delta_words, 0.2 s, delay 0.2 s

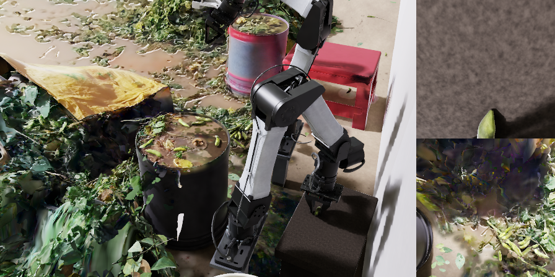R 18 544 1286, -44 88 18, 38 0 93, 95. L 302 872 835, -2 100 -1, 88 1 -47, 23. Camera 1048, 0 60 80, 100 0 0

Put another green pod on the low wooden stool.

R right 0 L left 22 up 82 away 9 ccw 1 close 1
